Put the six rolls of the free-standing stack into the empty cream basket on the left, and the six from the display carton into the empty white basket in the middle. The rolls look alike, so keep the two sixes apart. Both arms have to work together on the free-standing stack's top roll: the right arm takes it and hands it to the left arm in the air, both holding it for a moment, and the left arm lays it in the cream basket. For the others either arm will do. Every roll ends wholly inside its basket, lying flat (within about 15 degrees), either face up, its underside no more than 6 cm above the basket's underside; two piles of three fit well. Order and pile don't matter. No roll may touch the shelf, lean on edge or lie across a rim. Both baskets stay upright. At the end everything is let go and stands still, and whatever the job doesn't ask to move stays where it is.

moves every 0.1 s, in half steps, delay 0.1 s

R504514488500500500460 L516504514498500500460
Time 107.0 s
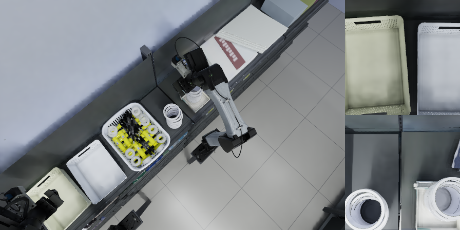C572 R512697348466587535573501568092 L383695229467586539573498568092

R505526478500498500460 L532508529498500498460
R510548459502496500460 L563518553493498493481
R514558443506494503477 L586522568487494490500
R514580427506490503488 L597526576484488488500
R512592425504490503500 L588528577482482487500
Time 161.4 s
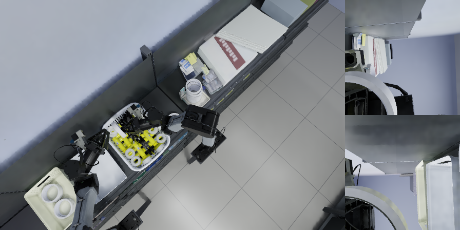C572 R438730302403504477505600499009 L432710300545500589500400500052

R484476512501504506492 L524480548501490494500
R487476508503502506492 L505470535506490499500
R487476508503502506492 L495470524506492501500
R491484507 L490472515506494501500
R494492503 L492470513508496503500
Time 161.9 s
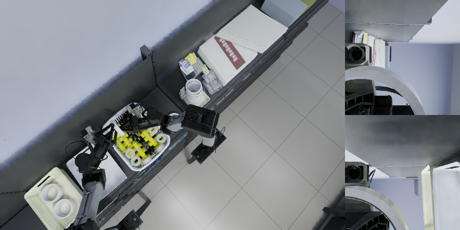C572 R436727303402502479502600498009 L436711304542501591497400503052

R498496502 L494472511506496503500
L494470511506498503500
L497476508506498503500
L498486502
L500494500
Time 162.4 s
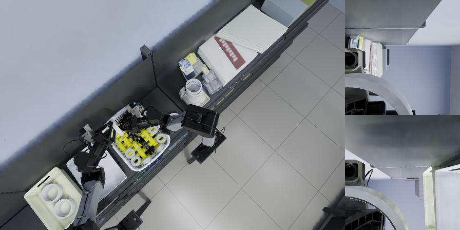C572 R436726303402502479502600499009 L435708306541500591497400501052

L500494500
L500494498
L500494498
L500496498
L500496498
L500496498
L500496498
L500496498
L500496498
L500496498
L500496498500500500460
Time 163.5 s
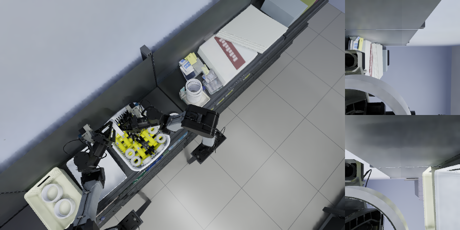C572 R436727303402502479502600499009 L435708306541500591498400500052

L500496500500500500460
L500496498500500500469
L500496500502500500487
L500498500502500500490
L500498500502500502490
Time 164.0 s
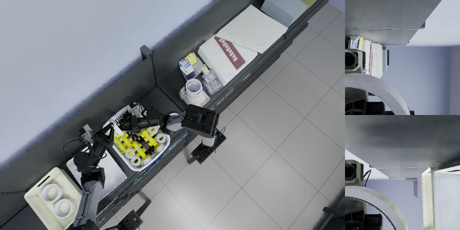C572 R436727303402502479502600500009 L435708306541500591497400501010

L500498500502500502491
R500500500496500499522
R500500500498500500522
R518500513498498500516 L486500488
R537502527 L471500474
R570510536512498489500 L455508445491500505491
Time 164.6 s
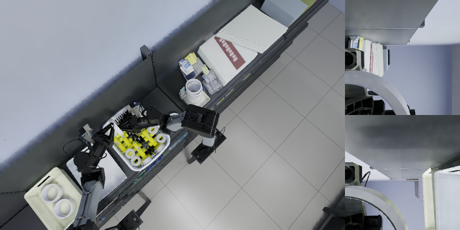C572 R436726306402502480502600498030 L434706305540499591499400499009

R600522538521496479500 L440522421482500512491
R608524525534492474500 L446538410471504520491
R603522516544488476500 L456542411470508528491
R598524507550486475500 L463540414471510534491
R596526507552486475500 L461524420476512539492
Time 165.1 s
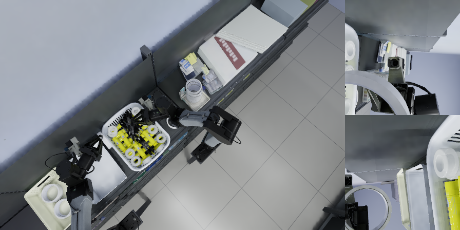C572 R456731314405527482526596508030 L421714289536526590508403524009

R595524511556484475500 L453512419482512546492
R593520517560484474500 L447512416481512550492
R594510523566482473500 L438526407474512555492
R595502529573482472500 L427536399469512560492
R600506538577482466500 L414544391465510566492
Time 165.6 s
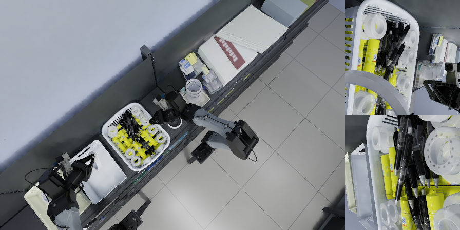C572 R478737314419557485550580532030 L411721268530556577531418548009

R603514540578482462500 L408550388460510567492
R605518543576484458500 L405556382456510569492
R607520543575484454500 L404562376451508566492
R609524543574486450500 L403566368447506563492
R609528545572488445500 L404572360443504559492
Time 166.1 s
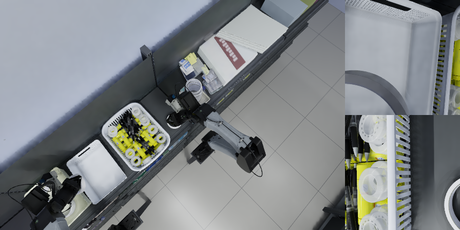C572 R500741317439579506565545562030 L392730245502582557560453565009

R607542545566490444500 L413580355440504552492
R607560545558492443500 L421588354437502546492
R582580535537496455500 L440572379452502530492
R552586529519496466500 L459558402464500515492
R528564518507496479500 L482540439477500505492
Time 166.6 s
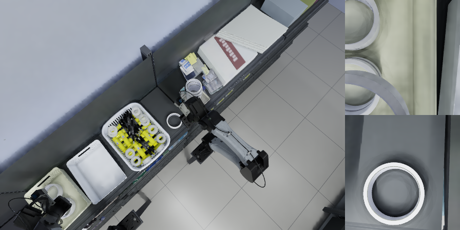C572 R514747325457583534568506573030 L375740222474591531568495573009

R522548503500496484500 L499534465486500498492
R516532498498496488500 L511532481493500493492
R514528498499498490500 L512530486495496491492
R512526498497498492500 L512530486497496490492
R513526496497500492500 L512528487497494490492
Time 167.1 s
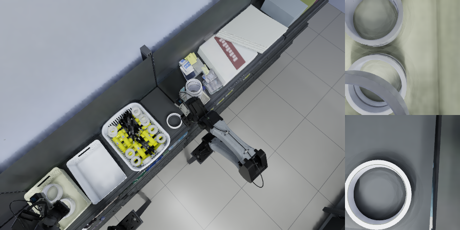C572 R515750326460585534567502574030 L374742219472592528570500571009

R511522495497500494500 L510522489497496492492
R506514497 L507514495499496494492
R504508501 L505512497499496496492
L502508498
L502506498
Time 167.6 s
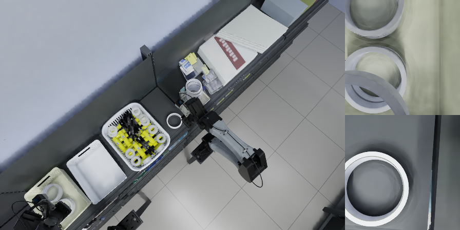C572 R517753326462586533567501574030 L375744217474593527570499572009

L500502500
hold
hold
hold
hold
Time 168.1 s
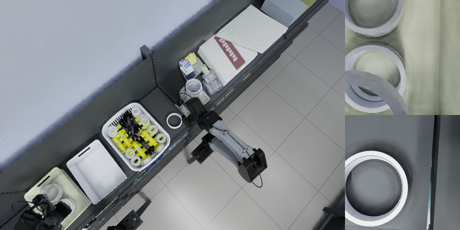C572 R517753326462586533567501574030 L375744217474593526569498573009

R494514503 L493518509
R487528508498500498500 L486538516
R475554517 L483566520
R468570524 L489582519
R473572519495500495500 L498570514
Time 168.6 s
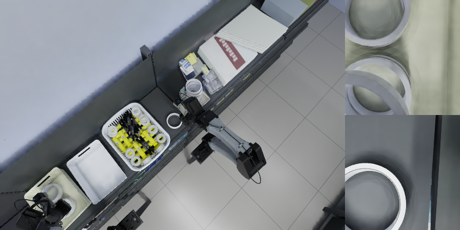C572 R512760331461586535567500574030 L371753220473592527568499573009

R480566511495502495500 L503552510
R483546508 L503526508
R485534506498502500500 L503510506
R492518503 L503502506
R496508497 L501500506
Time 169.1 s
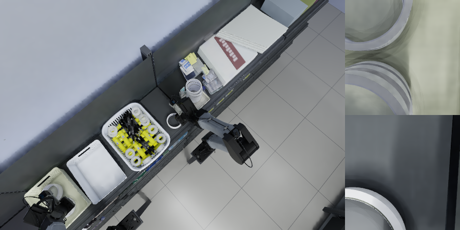C572 R509771334463587533567500574030 L371760220474593526568498574009

R496502497 L501500506
R496500497 L501500506
R496500497 L501500506
R497500495
R498500498
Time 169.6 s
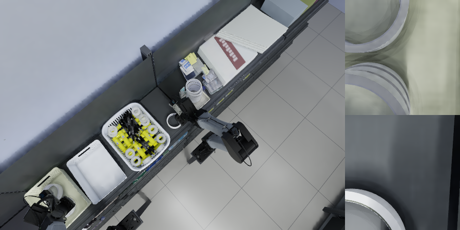C572 R509771333463587532567501574030 L371760221474593526568498573009

hold
hold
hold
R500500500500500500470 L500500500500500500528
R500500500500500500470 L500500500500500498528
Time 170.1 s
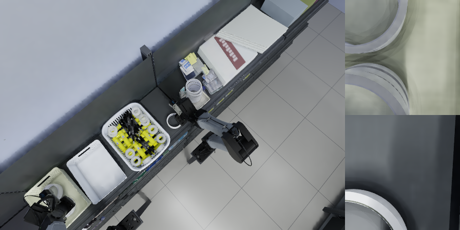C572 R509771333463587533568501574010 L371760221474593526568498573016

R490478511507500505490 L492476503504500503519
R479456521513500512492 L483448508505500509500
R479424521508500515492 L495402522512500502500
R479398517502500516492 L503358537519500497500
R458382508485500532492 L528348577536502485500
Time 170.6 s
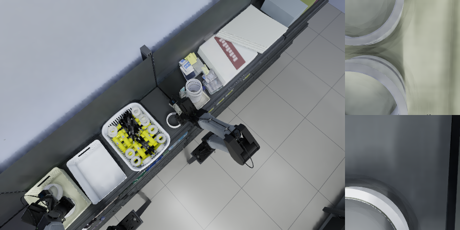C572 R509765333463587532568501574009 L373752221480595525568495573035

R440382498469500546492 L554360608550502473500
R419394475454500556492 L582388626558500458500
R403402458447498561492 L593400632561498450500
R390410447441500563492 L597408634564498444500
R385414440435500562492 L599412635565498440500
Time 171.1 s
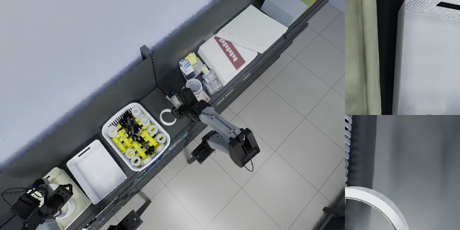C572 R497749330441580513565537566009 L387733243501586552564460565035

R374416436435500564492 L599414633563498438500
R368414435435502564492 L597412630561498436500
R372422432433502559492 L601422619556498431516
R385442428428502551492 L607434605550500428516
R401470426426500538492 L601444587542502429508
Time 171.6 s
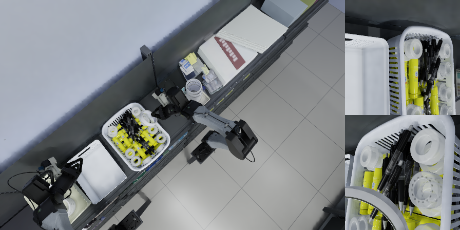C572 R469733321412547493537578550009 L402720272522553582548421539051

R413484429427500530492 L595446570536504430500
R418490438432500525492 L585454556527504435500
R421492445436500524492 L578462549521506438500
R416496450438500522492 L570474546518506442500
R411500456438502522492 L562488549514506443500
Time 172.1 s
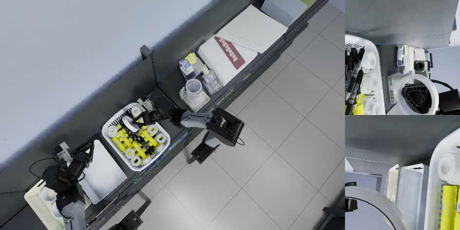C572 R450727309404517480511596525009 L416709287535520592527404511051

R420504469450504513492 L563504555508506445500
R426498482461506507492 L562506563505502448500
R447476501479508507492 L556506562499498462500
R466466510491508509492 L546510559491494475500
R482472512497506508492 L531502551494492487500
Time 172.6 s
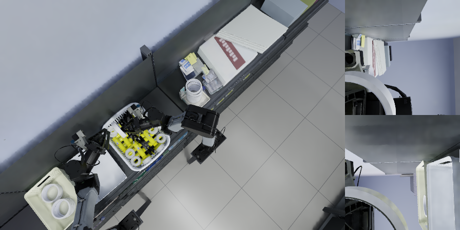C572 R438730302403504477505600499009 L433709300544500590500400501051

R484476510501504506492 L524482548501492496500
R487476508501502506492 L507472535506492499500
R487476506503502508492 L497474522506494501500
R491484505 L490478515504494501500
R494492503 L490476511506496501500
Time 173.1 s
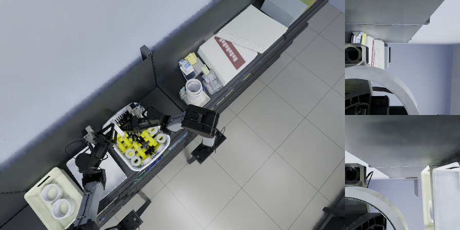C572 R436727303402502479502600498009 L436710305542501591497400502051

R496496501 L492476511506498503500
L495476509506498503500
L495480507
L495492503
hold
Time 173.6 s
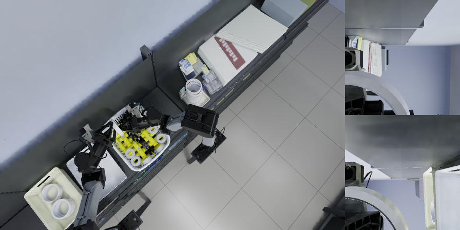C572 R436726303402501480502600498009 L436707306541499591497400500051

hold
hold
L500500500500500500460
L500500500500500500460
L498500500500500500470
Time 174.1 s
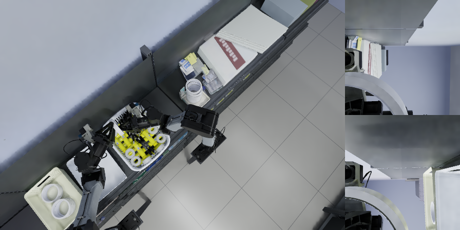C572 R436726303402501480501600498009 L436707306541499591497400500012

L498500500500500500488
L500498500502500502491
L502498500502500502491
R500502498500498498528 L500498500500500500491
R500502498500498498528
R518500513500498498519 L487500488
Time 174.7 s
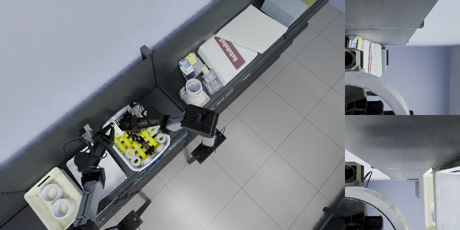C572 R436726304402501480501600499036 L436707306541499591497400500010

R536502529 L475500476
R572502548508500489500 L454506451495504507491
R603504561513502480500 L437512429490506517491
R614492552523500477500 L441512415486512528491
R609484541531496478500 L455510413485516536491
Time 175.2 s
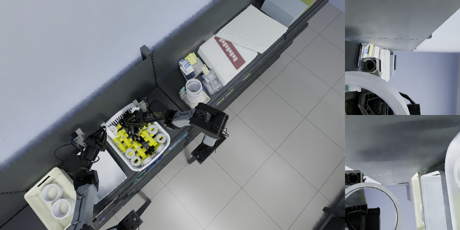C572 R447728315402515484516599499036 L423711299537511592501401511009

R605488533535494479500 L465506420488522541491
R601488532537494481500 L463486432497524548491
R596482537541494481500 L458480436501524551491
R589468543545492484500 L454482437503524555491
R592460549549492482500 L446490434500524559491
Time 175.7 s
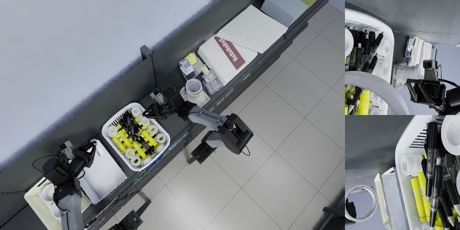C572 R469731323410543488542590508036 L412720284539540583520408534009

R598462554551492479500 L437498433498526560491
R611464562556492473500 L421514429491526565491
R624468569561490466500 L405536424484526571491
R636470579566492459500 L396550419478526574491
R646472587569490451500 L391554412474526575491
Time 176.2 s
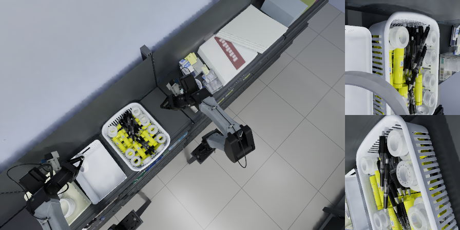C572 R494727334425566499564573523036 L397724267532564570551426544009

R652476587568490445500 L389558408470524573491
R655484588565492438500 L388562402464522570491
R658492584558494433500 L387564396460522567491
R661496581552496430500 L388566392457520565491
R651510577545498434500 L392564390456518559491
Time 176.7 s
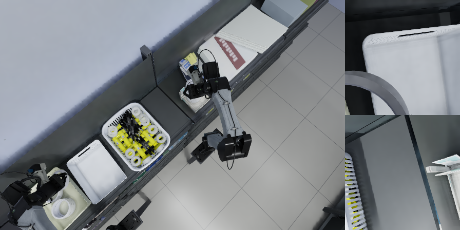C572 R521723349450582526583538542036 L377734250509584554579461548009

R641520576539498437500 L396564393456516555491
R597536560522496455500 L424560409465512536491
R557554538508496473500 L450556424473508519491
R527550512498498486500 L478542453483506506491
R517540494493500493500 L498530473492504501491
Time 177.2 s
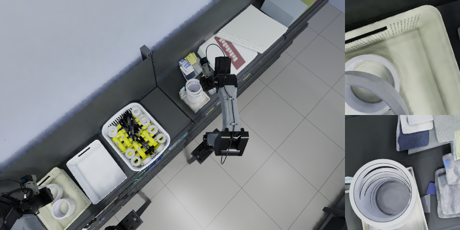C572 R541727365475585545588501547036 L357742233484592535589498546009

R512526489492500497500 L508524487
R510522489494502499500 L511522491
R510520489494502499500 L511520491499498494491
R510518489 L511520491499498494491
R505514491 L509514493
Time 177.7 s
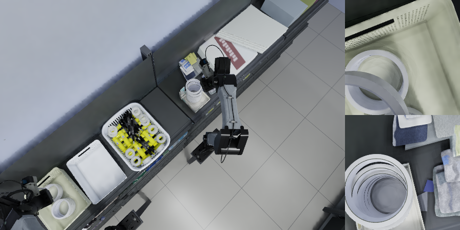C572 R542729364476587544588501547036 L357744232484593534590499544009

R503510492 L505510497
R503504496 L502504498
R502500498
hold
hold
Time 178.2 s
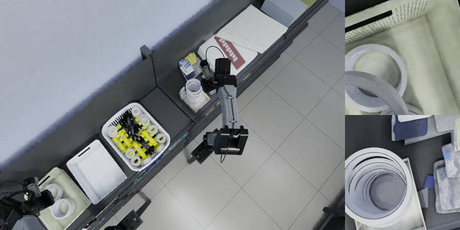C572 R542730364476587543589501546036 L358745231485593533589498545009

hold
R495512507 L496518512
R490526515498500500500 L491538523
R482550532 L494566527
R476572545 L498584526499500494491
R474578539492502501500 L505574523499500494491
R478572527492502501500 L508556517499498494492
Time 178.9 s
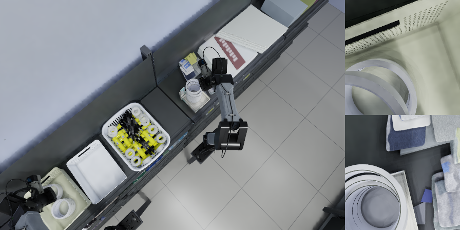C572 R540740371477587544588500547036 L354756234484593534590499545009

R483552522 L509530511
R483540518498502502500 L507514509
R486526510 L507506509
R490516503 L505504509
R492508501 L505504509
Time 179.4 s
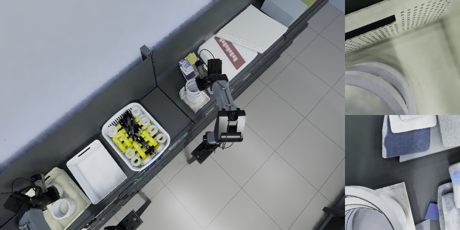C572 R539746374477587544588500547036 L354760235484593534589498545009

R492508501 L505504509
R492508501 L505504507
R492508501 L501502504
R492506501
R496504501
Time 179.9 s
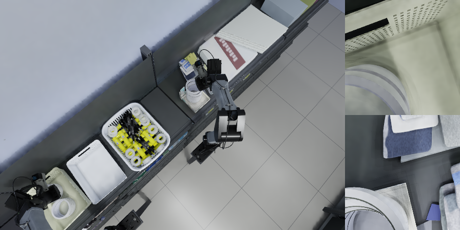C572 R538747374477587543588501547036 L355760236485593534589497545009

hold
hold
hold
hold
R500498502502500500464 L498498500498502502527
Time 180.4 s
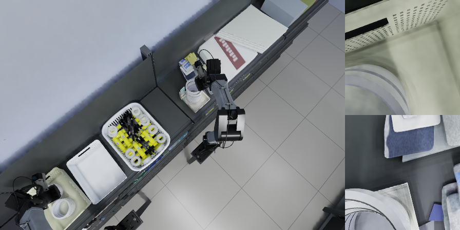C572 R538747374477587543589501546036 L355760236485593534589497546009

R500498502502500500464 L498498500500502500527
R500500500500500500488 L489472505501500504519
R500500498500500500492 L481444507503500508500
R507484505504500501492 L501398524510500499500
R516470512510500499492 L523362539517498490500
